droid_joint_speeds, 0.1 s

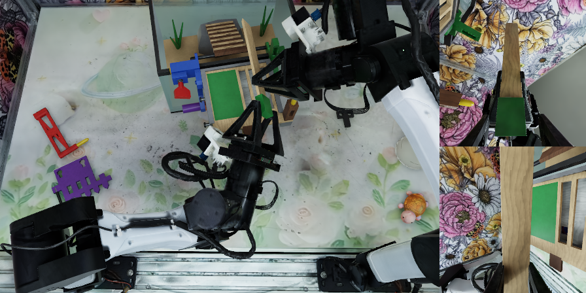R joints 19 93 98 -61 -47 34, 315 -62 308, 12 82 -55, 7 -56 -82, 25. L joints -73 100 50 78 -53 -100, 256 -60 306, 92 -27 27, -7 59 81, 55. Camera -1 3 844, 34 2 -94, 1 -100 -2

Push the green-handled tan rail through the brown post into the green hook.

[0.00, 0.00, 0.00, 0.00, 0.00, 0.00, 1.00, 0.00, -0.02, -0.02, 0.00, 0.00, 0.00, 0.41]
